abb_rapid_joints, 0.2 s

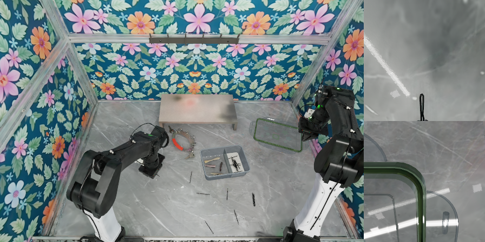R joints -21 123 120 -88 0 1, 384 -441 155, -2 1 -100, -34 -94 0, 1. L joints -23 99 63 -51 1 -85, 278 186 51, 2 -1 -100, 88 -48 2, 1. Camera -117 69 886, 63 0 -78, 0 -100 0
T_ROB_R: MoveAbsJ [-20.6,122.7,120.0,-87.6,-0.4,0.7], vmax, fine, tool0;
T_ROB_R: g_MoveTo 1.2;
T_ROB_L: MoveAbsJ [-23.3,98.9,62.6,-51.5,0.6,-85.2], vmax, fine, tool0;
T_ROB_L: g_MoveTo 0.9;

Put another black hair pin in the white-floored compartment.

T_ROB_R: g_MoveTo 0.0;
T_ROB_L: MoveAbsJ [-26.3,94.7,69.1,-58.9,0.3,-60.5], vmax, fine, tool0;
T_ROB_L: g_MoveTo 0.0;
